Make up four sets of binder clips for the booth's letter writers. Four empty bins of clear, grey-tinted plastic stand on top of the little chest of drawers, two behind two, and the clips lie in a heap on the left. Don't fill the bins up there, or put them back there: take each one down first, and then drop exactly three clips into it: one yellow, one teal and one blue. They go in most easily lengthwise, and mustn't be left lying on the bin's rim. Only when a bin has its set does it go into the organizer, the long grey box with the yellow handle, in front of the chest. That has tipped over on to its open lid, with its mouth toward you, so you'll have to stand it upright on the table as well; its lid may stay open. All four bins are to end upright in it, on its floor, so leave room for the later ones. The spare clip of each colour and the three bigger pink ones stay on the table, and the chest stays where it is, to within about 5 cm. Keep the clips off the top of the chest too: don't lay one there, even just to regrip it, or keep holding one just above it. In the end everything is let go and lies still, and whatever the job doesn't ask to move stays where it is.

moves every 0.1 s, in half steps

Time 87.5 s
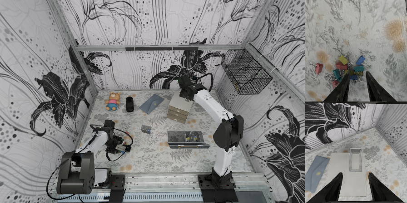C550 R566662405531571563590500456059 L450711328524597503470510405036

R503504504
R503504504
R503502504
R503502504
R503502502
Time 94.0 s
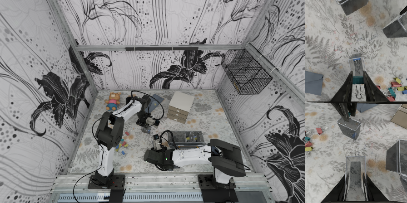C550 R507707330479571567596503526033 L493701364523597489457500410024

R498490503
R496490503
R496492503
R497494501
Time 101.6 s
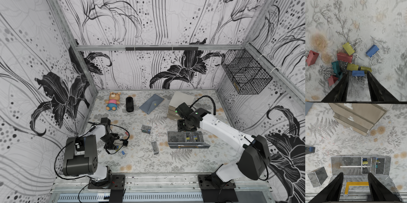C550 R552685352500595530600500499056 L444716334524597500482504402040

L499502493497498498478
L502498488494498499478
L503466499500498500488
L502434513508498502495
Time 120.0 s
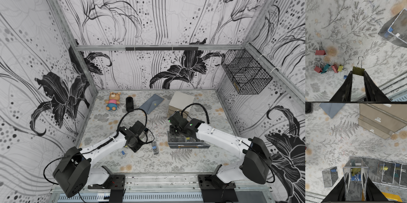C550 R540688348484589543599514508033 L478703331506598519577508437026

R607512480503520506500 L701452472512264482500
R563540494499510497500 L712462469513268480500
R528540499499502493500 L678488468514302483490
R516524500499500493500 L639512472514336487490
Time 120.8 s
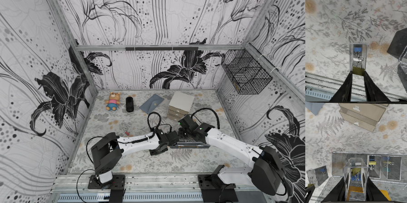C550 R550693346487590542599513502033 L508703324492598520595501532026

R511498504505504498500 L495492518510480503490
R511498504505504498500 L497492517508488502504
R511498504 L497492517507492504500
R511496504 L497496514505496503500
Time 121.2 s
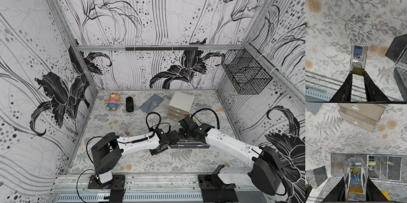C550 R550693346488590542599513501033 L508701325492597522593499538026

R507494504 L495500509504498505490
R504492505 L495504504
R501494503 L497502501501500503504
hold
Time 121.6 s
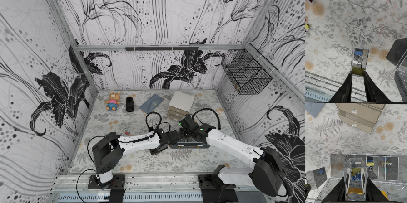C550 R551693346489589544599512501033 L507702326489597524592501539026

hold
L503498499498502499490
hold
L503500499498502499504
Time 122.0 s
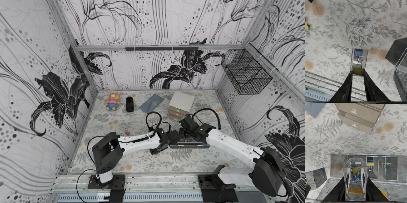C550 R552693346489589544599512501033 L507701327489597524592500539026

hold
hold
R494520499493498501500 L499500497498500499514
R489540499487498499500 L499500497498500499512
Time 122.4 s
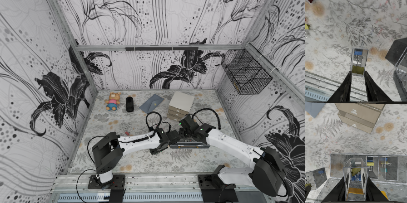C550 R551693347489589544599512501033 L507701327489597524592500539033

R489558503483498493500 L478474506501510494507
R493572505481498489500 L460450514504518489500
R494572503481500489500 L417456525508538486500
R493566505484500491500 L391474531511554483500
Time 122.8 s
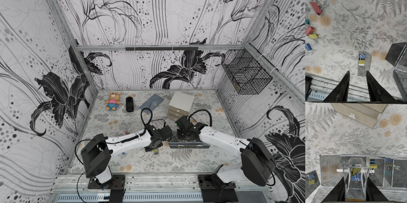C550 R551702347495593536600506500033 L498696330495596526595496532037

R494558503485500494500 L372504529510574490500
R495550502487498495500 L378518530509588491500
R497540498489498496500 L389516535514600492505
R497536496490500497500 L397512541520608488505
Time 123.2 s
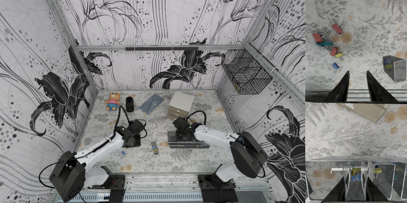C550 R550709348498595532600502499033 L470699334505596526600494504040

R498528495492500498500 L387516551525606496505
R499522493492498498500 L375522563529606502500
R499516493492498498500 L386536565527592513500
R499516493492498498500 L399548563526580519500
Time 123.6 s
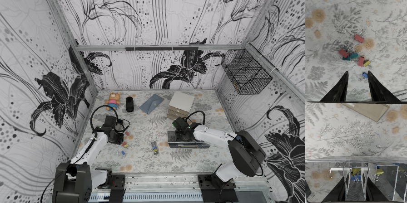C550 R550710348498595532600502499033 L449702341512595528597495476043

R499516493492498498500 L443554544520562518500
R499516493494498499500 L479548530515544515500
R505512487490500497512 L504526521512530507500
R510508483489500496512 L509512512510518503500
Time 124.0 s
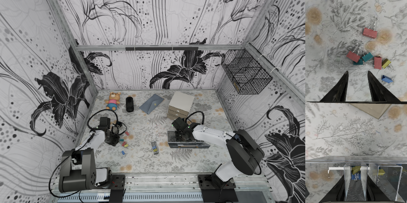C550 R550711347499595530600501499040 L439711343510596526589503455043

R513460484491500495508 L510502510509510500500
R515416485491500495500 L510502508507508499500
R512372500 L510502508507506499500
R510346508500500500500 L510502508507506499500
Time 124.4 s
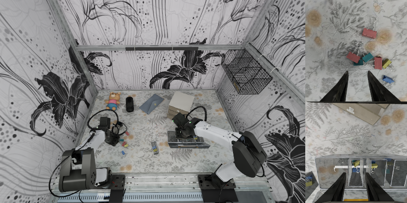C550 R550699349499596529600501499044 L440711343510596527588503453043

R511386504 L510502508508504498500
R514436496492498493500 L510502508508504498500
R516482488490498492500 L508500507507504499500
R512496491492498493500 L507496508505504498500
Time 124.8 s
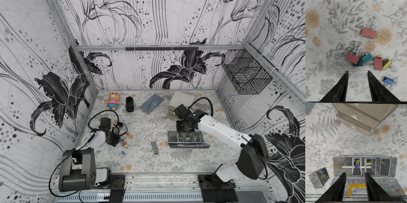C550 R550687352498595531600502499044 L440712343510596527588504452043

R506502494496498495500 L505494507505502498500
R505500496 L504496505
R504498497 L503496502
R504498497
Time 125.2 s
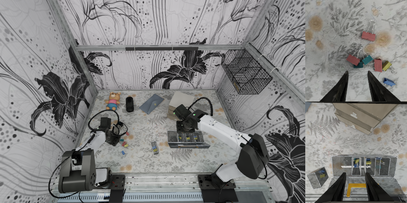C550 R550687351499595530600501499044 L440711345511595530587505452043

R504498497
R504498497
R504498497
R504498497
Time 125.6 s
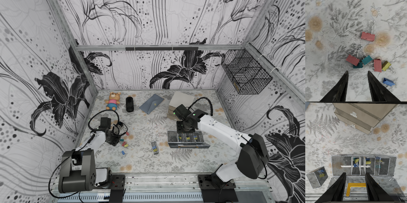C550 R550687351500596529600501500044 L441711345511595530587505451043

R501498498
hold
hold
hold
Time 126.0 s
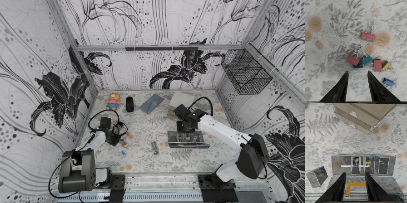C550 R550687351500596529600500500044 L441711345511595530587505451043

hold
L487504465451506514500
L475506434405512527500
L485502473429512520500
L496498507475508509500
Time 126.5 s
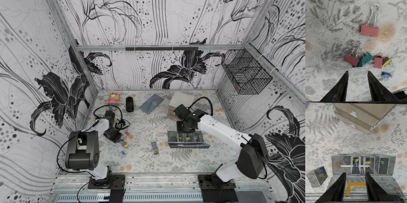C550 R550687351500596529600500500044 L440713344507600503585496448043

L499494502
L497492505
L498494508
L497496510504502500500
L497514510499502502500
L496534511495502502500
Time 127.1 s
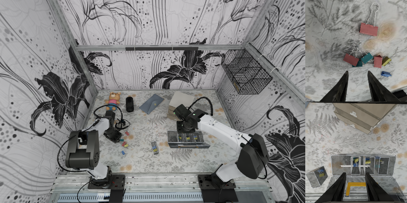C550 R550687351500596529600500500044 L440713344506600502585495447043

L496542507490502501500
L496544503488502500500
L496526503495502502500
L496512503
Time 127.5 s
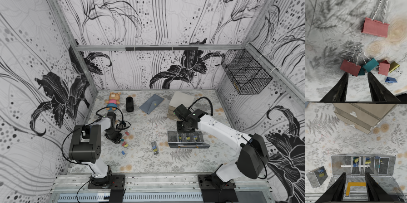C550 R550687351500596529600500500044 L440718344506600496585493448043

L497506501
L497506501
L497506501
L497506501
L497506501
L497506501
L498504495495502502475
L499502486491500500475
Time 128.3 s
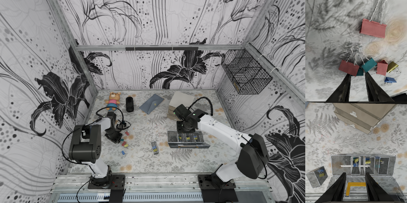C550 R550687351500596529600500500044 L441718344508600496585492447029

L502466497497500501487
L506428506504498500493
L551414494512484502493
L599412482521470503493
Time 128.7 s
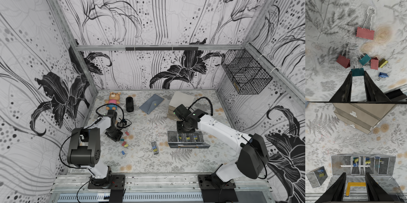C550 R550687351500596529600500500044 L442713345507600499585493447026

L635430467525452505490
L635452458522434505490
L631462465522418505490
L630460476527408506490
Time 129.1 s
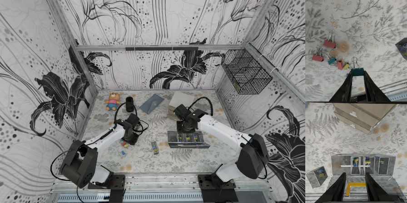C550 R550687351500596529600500500044 L469704338505599512590501457026

L640452479529408502490
L650446485530408499490
L646462480523416492490
L634478476517424489490
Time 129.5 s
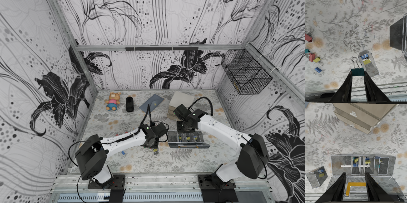C550 R550687351500596529600500500044 L499698332501597524599503484026

L572506481507440492504
L522526489502456497500
L486520501502470501490
L482510504503480504490
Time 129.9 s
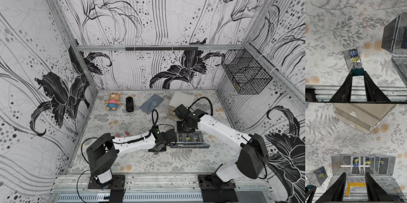C550 R550687351500596529600500500044 L509701327500597524600499505026

L485502506503486504490
L487500507503490504490
L489500508503492504504
L489500508503492504500
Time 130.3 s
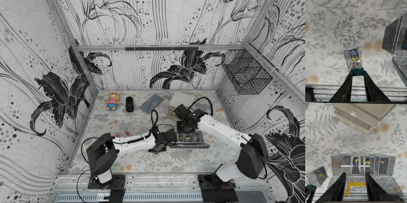C550 R550687351500596529600500500044 L509701327500597524600499507026

L489500508503492504490
L489500508503494504490
L490500506503494504490
L490500506503496504504
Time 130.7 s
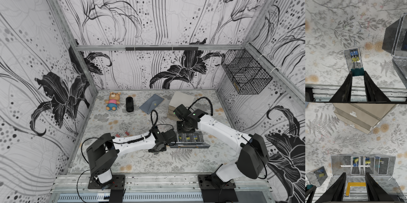C550 R550687351500596529600500500044 L508701327499597524600499509026

L490500506503496504500
L491500504503498504490
L495500502
hold
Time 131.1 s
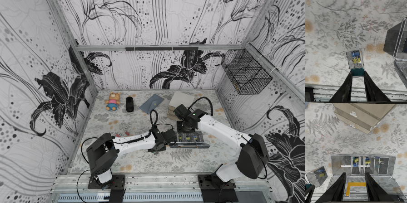C550 R550687351500596529600500500044 L507701328498597525599500510026

L498502499499500502504
hold
L501500498500500500490
hold
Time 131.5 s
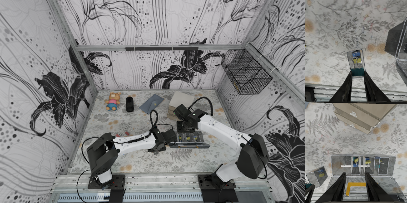C550 R550687351500596529600500500044 L507702328497597525599501510026

hold
L501498498500502500514
L499498497498502499512
R504500500498502499500 L470470504500502496508
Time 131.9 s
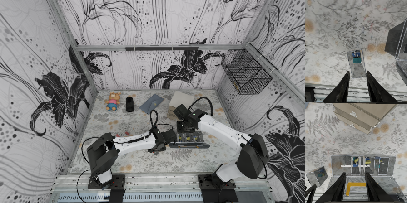C550 R550687351500596529600500500044 L507702328497597525599501511037

R507500499 L441442508500502491500
R465484485503496499500 L393442523500504488500
R425466470504492500500 L365454533501506487500
R373456448507484504505 L345482535499510490500
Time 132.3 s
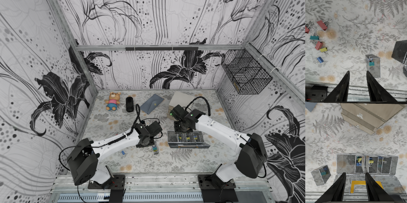C550 R543684349498595532600501504045 L487694333499596527598497517037

R347456429507482508505 L348496535497516494500
R332466423506482515510 L354496540500522496500
R321472428507484520507 L357492547505526496500
R351538447506486522508 L381496541503528499500
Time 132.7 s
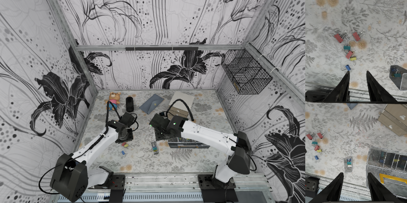C550 R516679338486593534598507519056 L460695339497597524598498522037

R382600462505486519505 L405502534501528503500
R448628478501492507500 L457502524503530504500
R485622490497496496500 L489502517503526502500
R498566495498500499500 L508498514505520498500
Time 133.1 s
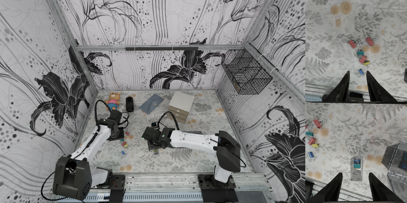C550 R506698332484593533596508526060 L447695342494597522599502515037

R501524494498500499500 L509496512506514497500
R500504496 L509496512506510494500
R503504495 L509496512506508494500
R503504495 L509496512506506494500
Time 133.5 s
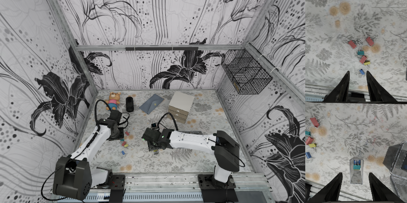C550 R506699332483593533596508526060 L447695342494597522599503513037

R503504495 L512496511506506494500
R503504495 L510496510506506494500
R501504494 L509498509505504496500
R503504495 L504498505
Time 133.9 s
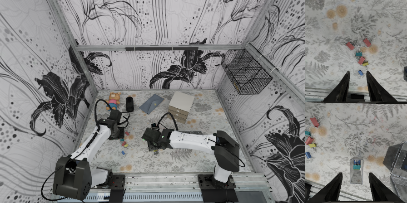C550 R506699332483593533596508526060 L448695343497597524599500510037

R503504495
R503504495
R501502494
R500500496
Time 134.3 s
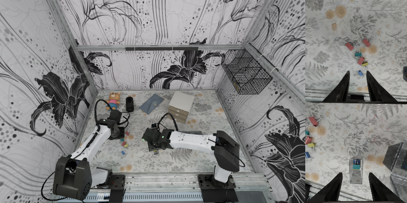C550 R506700332484593533596508526060 L448695343498597524600500510037

hold
hold
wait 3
R500520500497500496500
R500540500498500492500
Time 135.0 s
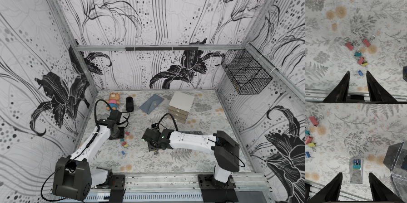C550 R506700332484593532596508526060 L448695343498597525600500510037

R498558499495500488500
R498572499494500485500
R499564502495500488500
R499550502498500492500
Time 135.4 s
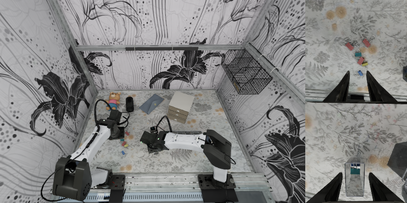C550 R507709331490595530597502526060 L448695343498597525600500510037

R499528502
R499516502
R499510502
R499510502
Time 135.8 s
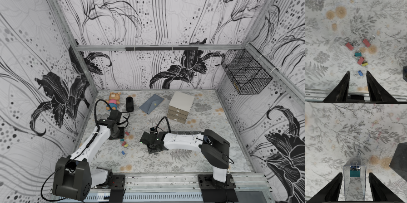C550 R506711331491595529597501526060 L448695343498597525600500510037

R500510500499500497492
R502510501499500497492
R502506501499500497487
R501500503500500500492
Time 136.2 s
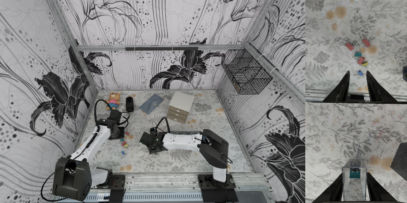C550 R507712331492595529597500526047 L448695343498597525600500510037

R504498500499500497481
R511498497498500495485
R514458496498500495491
R514414499
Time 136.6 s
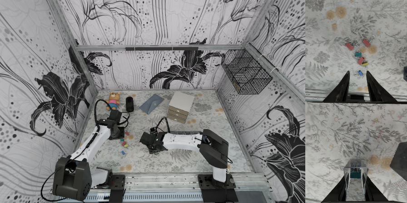C550 R507712331494596528597499526033 L448695343498597525600500510037

R530358500503506499500
R541312504506512506500
R551288510508518514500
R557286516511522517500
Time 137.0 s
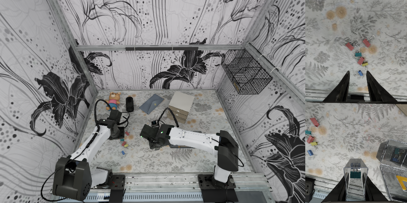C550 R508691331490595530597502523032 L448695343498597525600500510037

R583334539512524520500
R607378555512524523500
R626454574517524523500
R622506581521520523500
